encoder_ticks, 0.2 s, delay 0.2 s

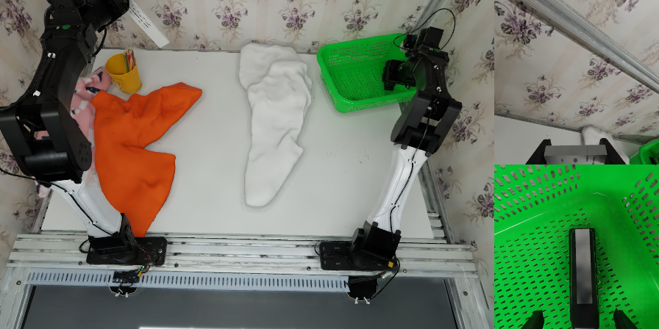R joints -20 152 137 -44 -6 -9, 598 -499 58, 54 -7 -84, -16 -99 -2, 56. L joints 8 107 98 -7 22 -30, 567 323 350, 94 -25 -24, -7 -81 58, 37. Camera -150 -3 839, 45 0 -89, 2 -100 1
1816,3772,3607,1546,1976,1945,56,2140,3265,3163,1972,2302,1702,37

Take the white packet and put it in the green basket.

1818,3573,3412,1620,1870,1988,56,2095,3232,3112,1971,2409,1630,0
